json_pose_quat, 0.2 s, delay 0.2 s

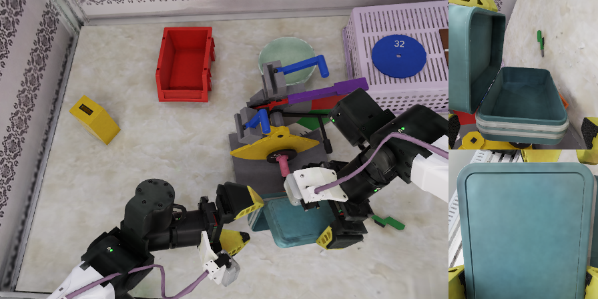R 177 -35 176, -32 57 -75, 93 34 -14, 77. L 170 71 160, 24 -89 -38, -40 26 -88, 93. Camera -2 15 853, 40 14 -91, 6 -99 -13
{"right": {"position": [0.177, -0.035, 0.176], "rotation": [0.320, -0.558, -0.753, -0.143], "gripper": 0.077}, "left": {"position": [0.170, 0.071, 0.160], "rotation": [0.020, 0.241, -0.795, 0.556], "gripper": 0.093}}

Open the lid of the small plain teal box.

{"right": {"position": [0.171, -0.069, 0.179], "rotation": [0.391, -0.640, -0.650, -0.123], "gripper": 0.066}, "left": {"position": [0.198, 0.084, 0.167], "rotation": [-0.006, 0.382, -0.709, 0.592], "gripper": 0.089}}
